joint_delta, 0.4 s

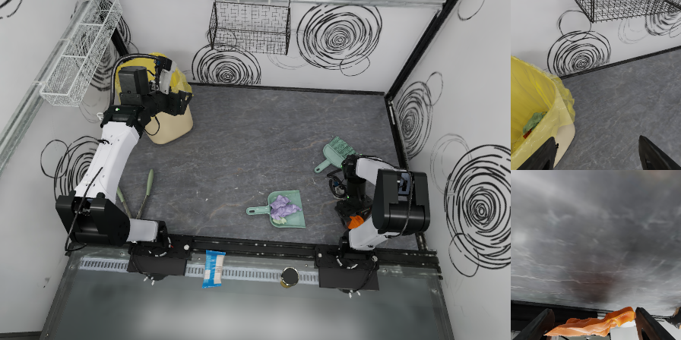R joints 0 88 40 -64 12 -25, 124 -342 33, -39 -21 -90, 45 -89 1, 68. L joints -1 75 73 -29 16 10, 396 251 320, 82 -30 -49, -34 -94 1, 68. Camera -198 -13 945, 48 2 -88, 6 -100 1

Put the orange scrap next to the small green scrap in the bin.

R618460657331416623459 L371380293530554568501
